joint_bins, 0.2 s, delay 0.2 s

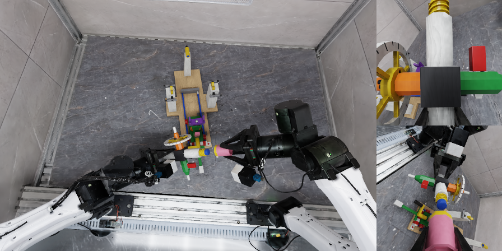R joints 27 62 63 -57 -48 -102, 164 -86 266, 0 83 -55, 59 44 67, 31. L joints -53 37 15 1 4 33, 163 69 168, 51 -79 -34, -82 -32 -48, 26. Camera 23 20 829, 34 1 -94, 6 -100 1

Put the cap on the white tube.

132 129 127 133 129 124 45 128 128 128 128 128 128 32
